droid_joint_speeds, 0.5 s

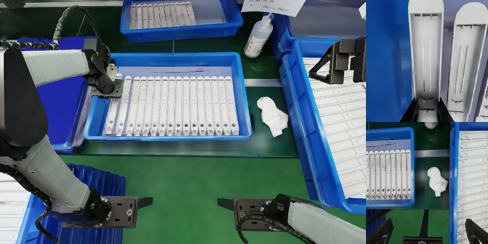R joints -13 76 97 -85 -7 -10, 270 -291 331, 45 2 -89, -1 -100 -3, 93. L joints 3 116 74 -36 -4 3, 404 286 28, 19 8 -98, 2 -100 -8, 25. Camera 55 3 588, 39 1 -92, 2 -100 -1

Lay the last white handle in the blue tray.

[0.00, 0.00, 0.00, 0.00, 0.00, 0.00, 0.00, 0.00, 0.00, -0.01, 0.00, 0.00, 0.00, 0.85]
